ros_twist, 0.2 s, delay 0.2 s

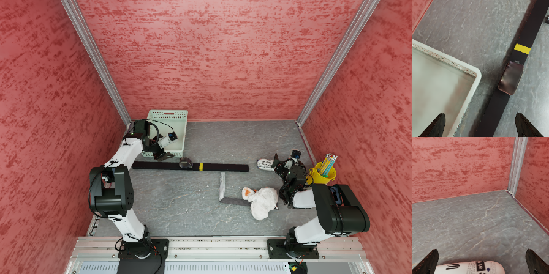R 377 -346 132, 96 -21 -18, -22 -98 -3, 94. L 414 236 148, 38 -51 -77, -90 -39 -19, 75. Camera -118 47 899, 63 0 -78, 0 -100 0

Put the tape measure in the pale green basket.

right_twist: {linear: {x: 0.000, y: 0.000, z: 0.000}, angular: {x: 0.00, y: 0.00, z: 0.00}}
right_gripper: {position: 0.094}
left_twist: {linear: {x: 0.012, y: -0.030, z: -0.012}, angular: {x: 0.15, y: 0.14, z: -0.40}}
left_gripper: {position: 0.066}
